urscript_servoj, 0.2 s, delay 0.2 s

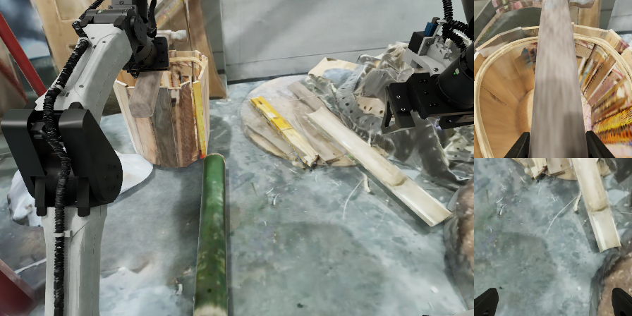R joints -13 78 98 -84 -6 -12, 276 -282 313, 44 1 -90, 2 -100 0, 94. L joints -7 133 146 -48 -7 -4, 620 185 305, 83 3 -56, 2 -100 -2, 47. Camera -86 24 581, 76 -4 -65, -8 -100 -3
servoj([-0.2248, 1.3573, 1.7074, -1.4721, -0.1117, -0.2114]) # right
rq_move(0) # right
servoj([-0.1217, 2.3147, 2.5489, -0.8378, -0.1284, -0.0678]) # left
rq_move(129) # left

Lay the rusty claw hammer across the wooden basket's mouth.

servoj([-0.1248, 2.2861, 2.5851, -0.8485, -0.1057, -0.0621]) # left
rq_move(251) # left
